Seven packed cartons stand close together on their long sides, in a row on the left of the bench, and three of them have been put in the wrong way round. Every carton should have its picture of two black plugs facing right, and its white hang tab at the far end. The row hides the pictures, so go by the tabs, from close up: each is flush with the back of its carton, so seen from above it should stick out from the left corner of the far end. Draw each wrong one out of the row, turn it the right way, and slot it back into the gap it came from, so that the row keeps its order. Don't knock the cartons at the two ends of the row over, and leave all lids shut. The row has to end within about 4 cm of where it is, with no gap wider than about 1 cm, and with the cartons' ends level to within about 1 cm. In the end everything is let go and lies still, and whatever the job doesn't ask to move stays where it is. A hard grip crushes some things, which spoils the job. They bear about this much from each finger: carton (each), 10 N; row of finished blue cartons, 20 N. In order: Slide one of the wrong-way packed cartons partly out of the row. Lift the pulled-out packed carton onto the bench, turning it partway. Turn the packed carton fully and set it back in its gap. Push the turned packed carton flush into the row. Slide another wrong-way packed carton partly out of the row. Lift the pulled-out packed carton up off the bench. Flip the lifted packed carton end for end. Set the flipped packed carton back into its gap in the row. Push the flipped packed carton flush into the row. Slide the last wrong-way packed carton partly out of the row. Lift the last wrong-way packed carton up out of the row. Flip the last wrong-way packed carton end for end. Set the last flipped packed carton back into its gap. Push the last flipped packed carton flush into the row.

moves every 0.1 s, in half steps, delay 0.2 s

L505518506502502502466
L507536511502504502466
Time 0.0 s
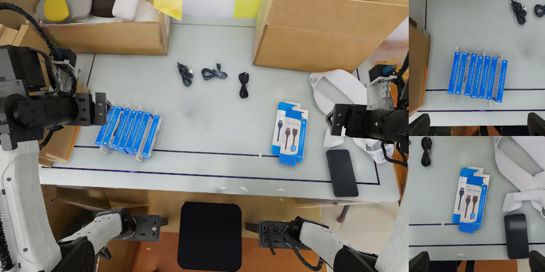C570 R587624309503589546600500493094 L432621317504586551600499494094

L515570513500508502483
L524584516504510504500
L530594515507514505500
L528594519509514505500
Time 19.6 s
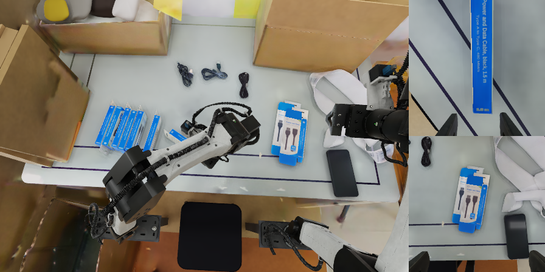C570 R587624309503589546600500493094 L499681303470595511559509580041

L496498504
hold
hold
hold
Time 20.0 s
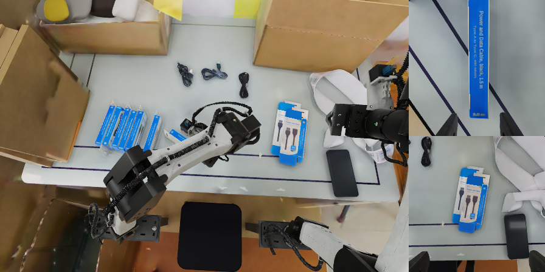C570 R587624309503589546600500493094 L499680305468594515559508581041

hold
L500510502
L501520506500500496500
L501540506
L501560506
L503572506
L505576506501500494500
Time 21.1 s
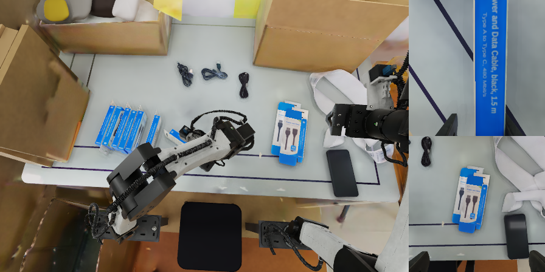C570 R587624309503589546600500493094 L496691303466593514558510581041

L505518506
L504516504
L502516504
L502516504
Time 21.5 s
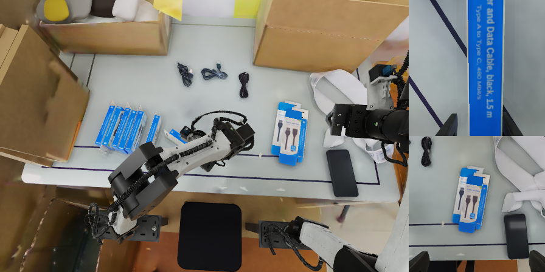C570 R587624309503589546600500493094 L497692304467593514558508581041

L502514504
L502510504
L500504502
hold
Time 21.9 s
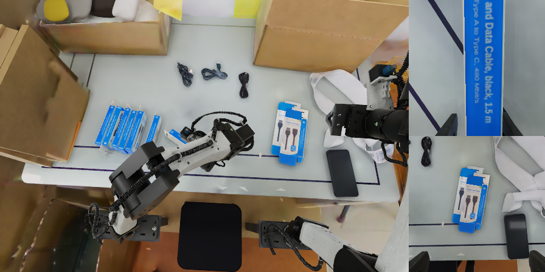C570 R587624309503589546600500493094 L497694304467593515558508581041

hold
hold
hold
hold
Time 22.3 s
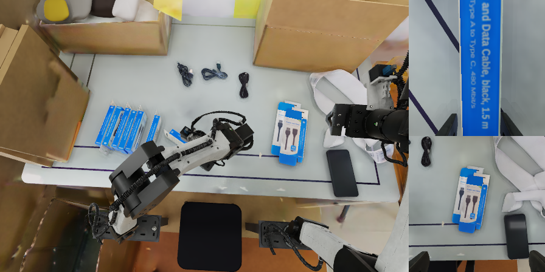C570 R587624309503589546600500493094 L497695305468594515559507581041

L500498498500500500478
L500498498500500500478
L500498500500500500489
hold
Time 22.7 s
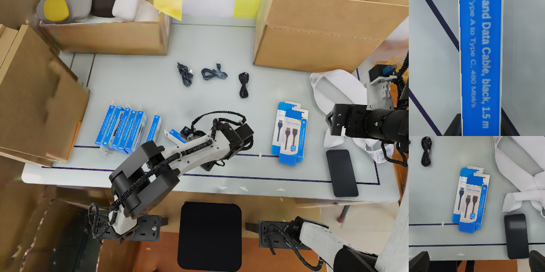C570 R587624309503589546600500493094 L497695305468594514559508581026

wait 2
L498488498
L494478497498500502500
L494452497
L494424497496500504500
L498400502
L501386506502500500500
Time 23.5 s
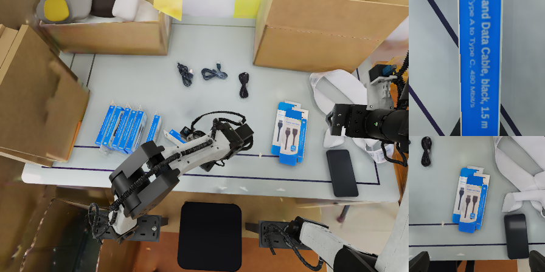C570 R587624309503589546600500493094 L497694304467594513559509581022

L496400502
L494416501502500500500
L492440499
L490456497
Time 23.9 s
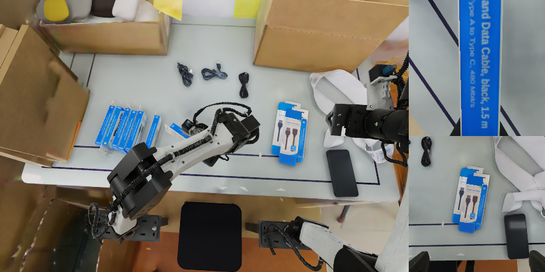C570 R587624309503589546600500493094 L499683306468594513559508581022

L490462497
L494464499
L494464501
L496464500
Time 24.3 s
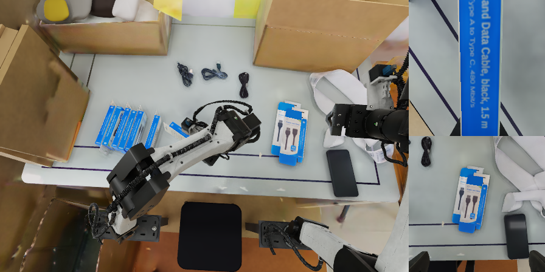C570 R587624309503589546600500493094 L499681306467594513559510580022

L496468502
L498476502
L498490500
hold
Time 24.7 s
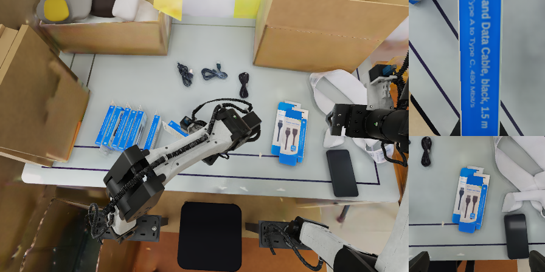C570 R587624309503589546600500493094 L499677305468594513559508581022

hold
L500504502
L500504502
L500504502
L500504502
L500504502
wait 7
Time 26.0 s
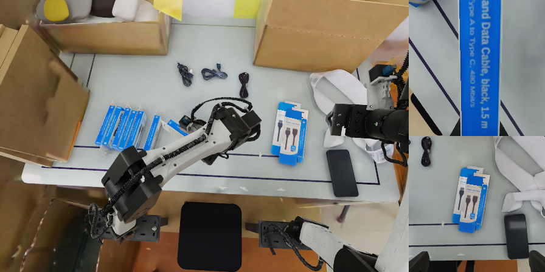C570 R587624309503589546600500493094 L498676306468594514559508581022

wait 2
L482494502500516500500
L462486504500534500500
L422472504502556498500
L396452510505572491500
L383456511507590489500
L383472511507602491500
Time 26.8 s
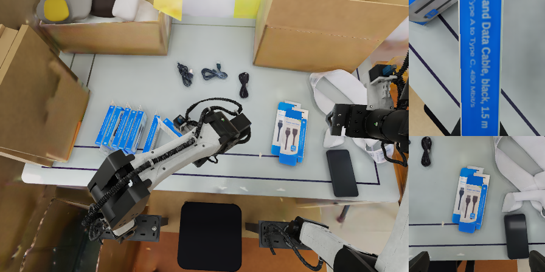C570 R587624309503589546600500493094 L489676304468593516570512570021

L386492509505612493500
L393502511505618493500
L401508514505620493500
L409512515507624493500
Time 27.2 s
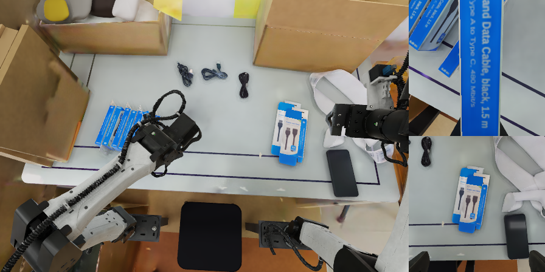C570 R587624309503589546600500493094 L463672301480594526593510536021

L435516516507600493500
L455516516509578493500
L492506523513558491500
L521496528515542490500
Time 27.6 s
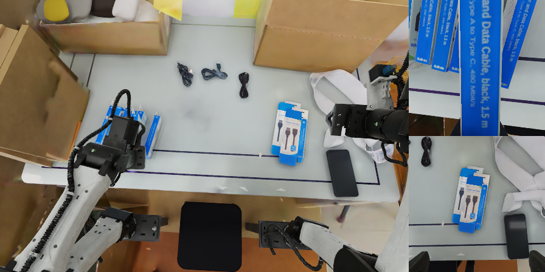C570 R587624309503589546600500493094 L442675299491596527599511498021

L531490529515528488500
L527490528515518488500
L525490528515512488500
L525490528515508488500
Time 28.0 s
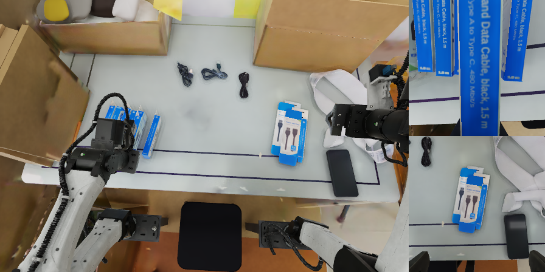C570 R587624309503589546600500493094 L440676298495596527598511481021

L520490524513506491500
L514492519511502493500
L507494511508502495500
L505498506
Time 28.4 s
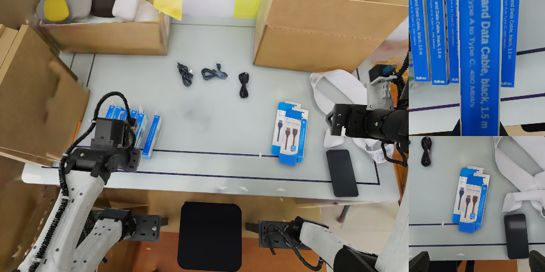C570 R587624309503589546600500493094 L442676301499595531597508478021

hold
hold
hold
hold
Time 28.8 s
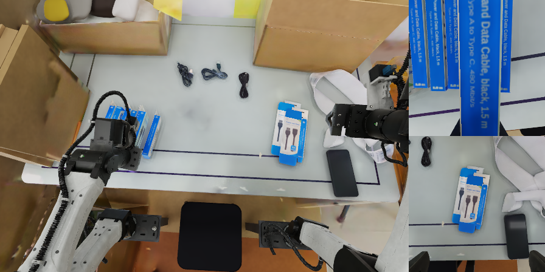C570 R587624309503589546600500493094 L443675302501594534597507477021

L500506502
L501510506502500500500
L499522508
L499532508
L497542510
L497548510
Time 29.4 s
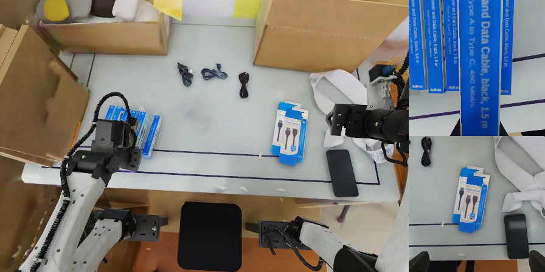C570 R587624309503589546600500493094 L443677302501594534597507477021

L497552512
L495552513
L493550513
L491548513
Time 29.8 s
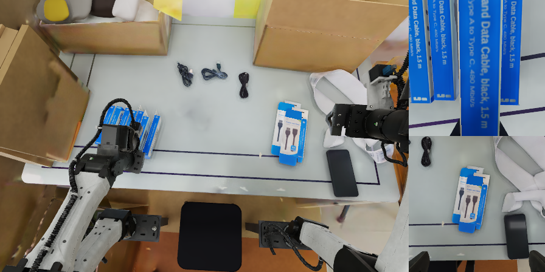C570 R587624309503589546600500493094 L443685302501594533597507476022

L491538511
L493528507500498500500
L495514509
L495508507
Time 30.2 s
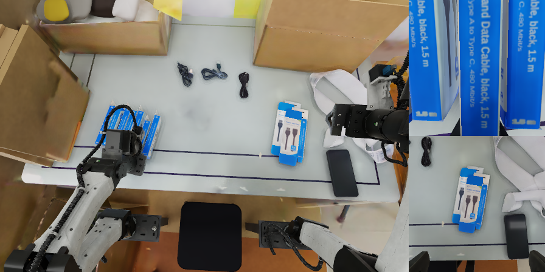C570 R587624309503589546600500493094 L442693301501594533597507476022

L494506505
L494506501
L494506499
L494506499
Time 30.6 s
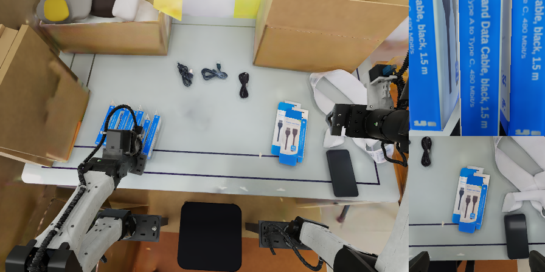C570 R587624309503589546600500493094 L442694302502594534597507476022

L496506498
hold
hold
hold
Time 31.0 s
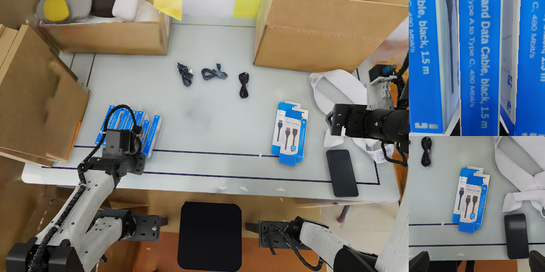C570 R587624309503589546600500493094 L442694302501594533597507477022

hold
L500500498500500500526
L500500498500500500526
L500500498500500500514
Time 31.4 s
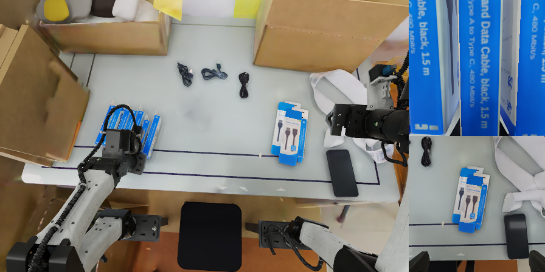C570 R587624309503589546600500493094 L442694302501594533597507477027

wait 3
L497498486492500503500
L495496474484500504500
L492488463475500507500
L490476455467500509500
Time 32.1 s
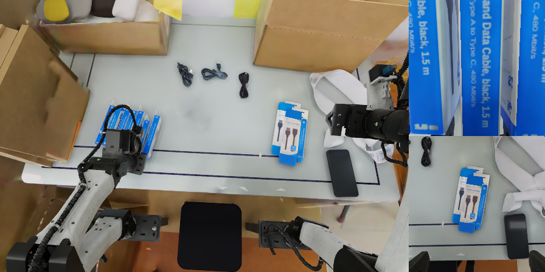C570 R587624309503589546600500493094 L442695302501594533597507477047

L490466461467500511500
L490468461465502511500
L490476463471502511500
L491482471477500510500
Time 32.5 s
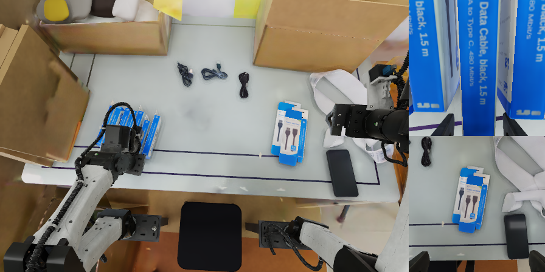C570 R587624309503589546600500493094 L441692299500597523597505476047

L492486477483502510500
L494488484489502507500
L495488488491502507500
L495488490493502507500
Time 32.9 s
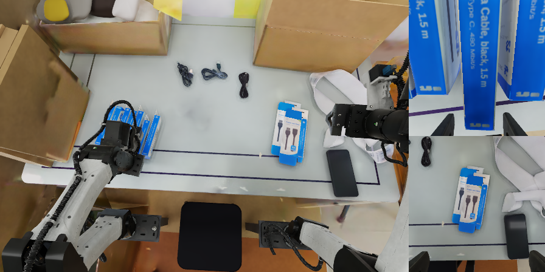C570 R587624309503589546600500493094 L441690296499599515597505476047

L495488492495502507500
L495488494495502507500
L497492494494502505500
L497496494
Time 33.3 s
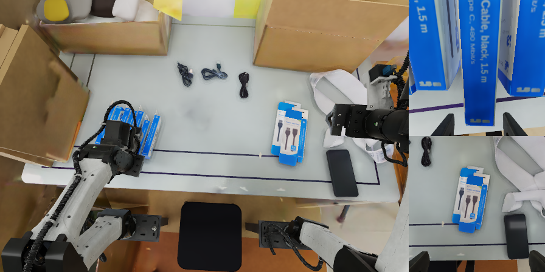C570 R587624309503589546600500493094 L440690295498599513597505476047

L497500494
L500500496
hold
hold
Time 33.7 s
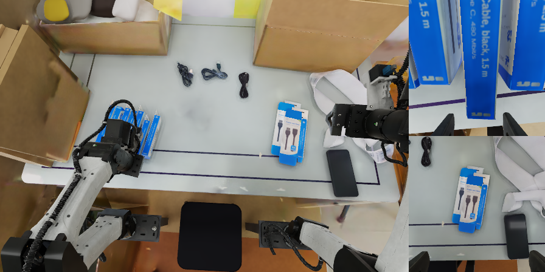C570 R587624309503589546600500493094 L440689295496599511597507475047

hold
hold
L500500502502500500462
L500500502502500500462
L500500502502500500481
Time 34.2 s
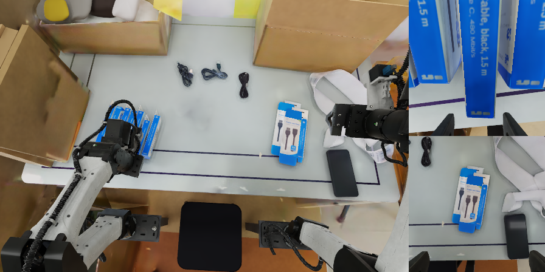C570 R587624309503589546600500493094 L440689295496599511597507475037

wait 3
L501500512
L504500524
L506500540
L509498553
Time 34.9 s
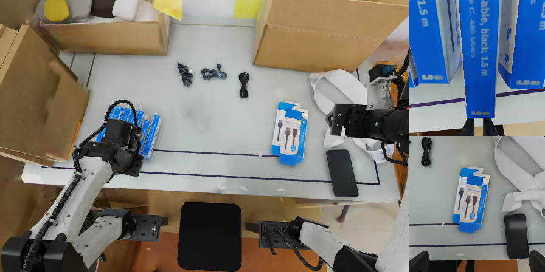C570 R587624309504589546600500493094 L440689295496599510596507475009

L507498550
L506498544506498499500
L505498528506498499500
L502500520506496499500
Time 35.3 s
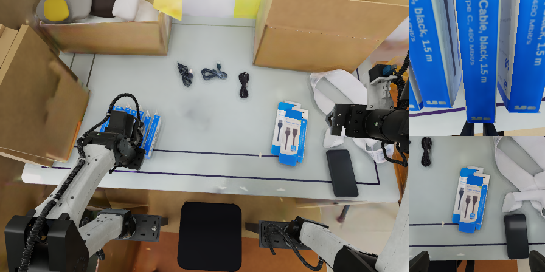C570 R587624309504589546600500493094 L441689300496600508596506473009

L502500516506496499500
L502500516506496499500
L502500516506496499500
L501500514506496499500
L501500512
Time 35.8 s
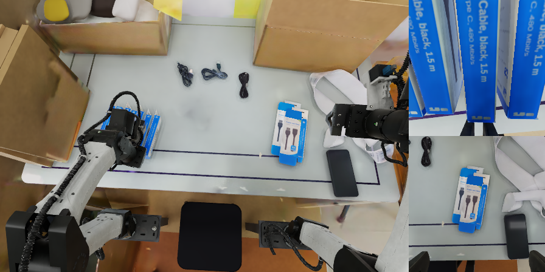C570 R587624309504589546600500493094 L441689301496600509596506473009

L501500508
L501500506
hold
hold
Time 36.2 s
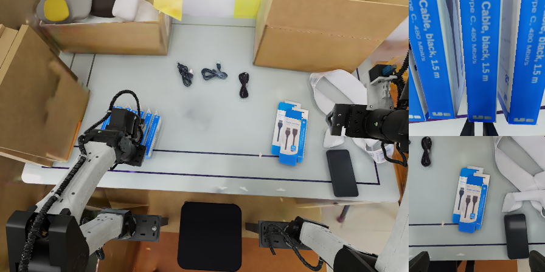C570 R587624309504589546600500493094 L441689302496599511596507474009

hold
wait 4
R481504512511504509500 L496492482496502500500
R462506524522510520500 L493486467492502501500
R425520531536512537500 L493444469494502501500
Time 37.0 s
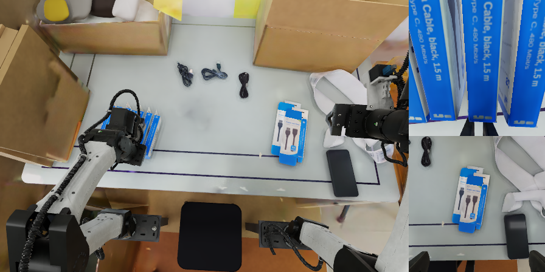C570 R587624309503589546600500492094 L442689303496599511597507475009

R395518538549514549500 L493404473
R379516540554514559500 L488412523498502498491
R376510546555512565500 L482444560494500497491
R377506552551508569500 L474492583483500496500
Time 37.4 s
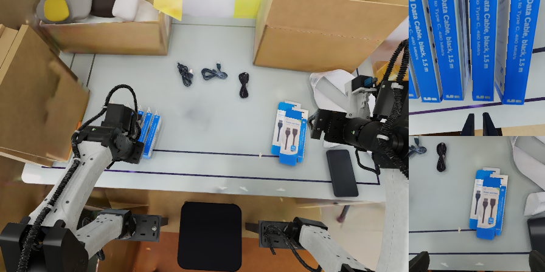C570 R575633309493584554598515489094 L442679305496599515597507475004

R377504552545504574500 L473514595479500494500
R374498550542500576500 L476516601481500492500
R372494549538496579500 L480510606485500489500
R370490543534490581500 L494508603487500489500
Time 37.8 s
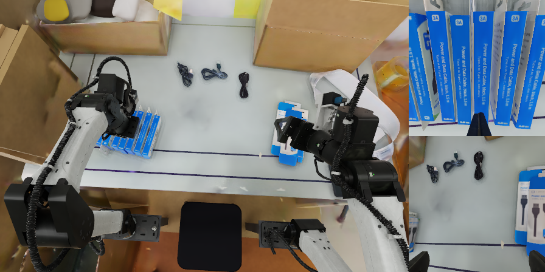C570 R556643312472569566589545491094 L438676323495599512597507478000

R369486539530484583500 L507512596485500489500
R371484535524480582500 L519520587485502489500
R369486533518474583500 L526526582487502491500
R368488529514468579500 L520540538487500491500
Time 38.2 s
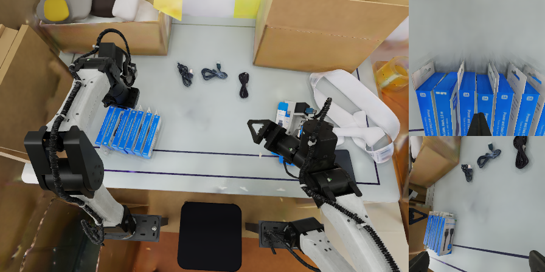C570 R537653315448551569569573498094 L436676347497599512598505480000

R370486523512464579500 L516552500489502493500
R371478519510460577500 L509562467487500493500
R371474513509456575500 L504574457489500493500
R376476508507452570500 L501554452491500493500
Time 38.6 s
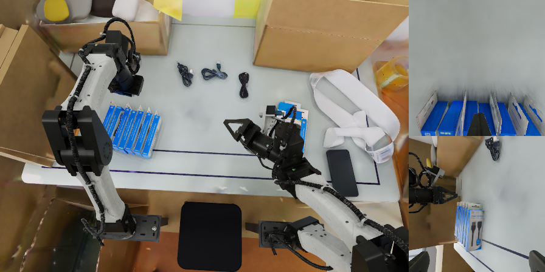C570 R518664320426534558541591498094 L437681356498599511598504479000

R382476506504452564500 L499528448495500492500
R407462511509462551500 L497498452501500494500
R428458507510470539500 L495482450505502493500
R460454498513480527500 L493476450505500493500
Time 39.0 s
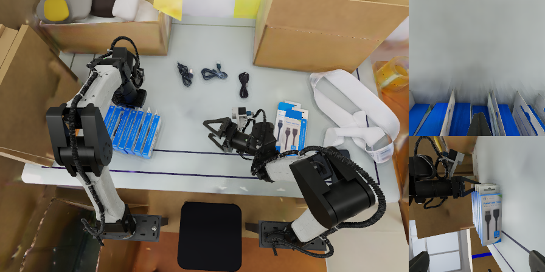C570 R500674322410518540516598492094 L437692349498600503598503479000

R478462496512488519500 L489484447503500494500
R489472493509492513500 L489492453499500494500
R489480493509492509500 L490494459499502494500
R491484495507494507500 L493494471499502494500
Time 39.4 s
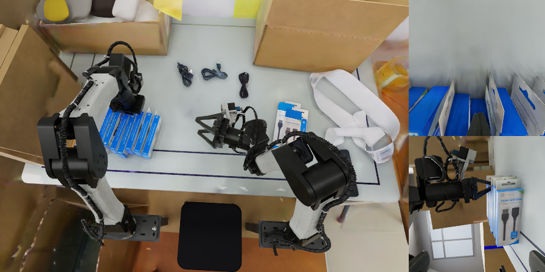C570 R495671324406506534505600495094 L437690343498600506598503480000

R491486495507494505500 L496494476499502494500
R492488497504496504500 L496492480499502494500
R494492497504496502500 L496494480499502494500
R498496498 L498474480497502494500
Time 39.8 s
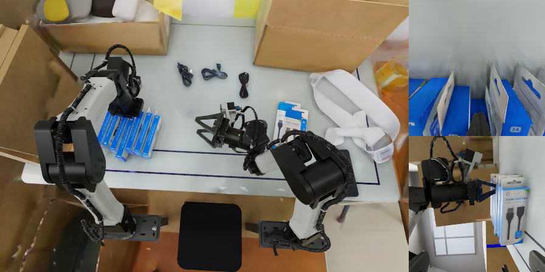C570 R494670323405503532502600496094 L436690341498600506598503480000

L498454480495502494500
L498430482499504494500
L498414484504504496500
L491430449516504496500
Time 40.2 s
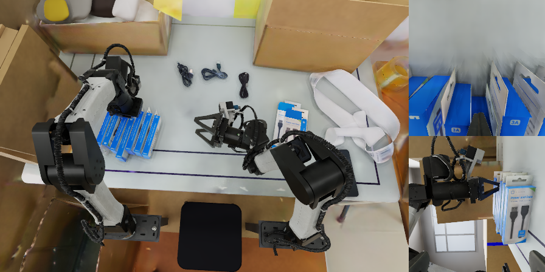C570 R493669323405502531501600498094 L436688341499600506598503480000

L483456413524504496500
L478486378524506496500
L478500380528506497500
L480506395532508497540
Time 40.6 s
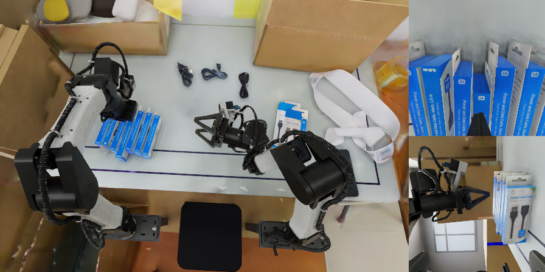C570 R493669323405502531501600498094 L434678331499599514598504480000

L482510401532508499540
L487506431526506497526
L493506452520506498500
L498504482512506497500
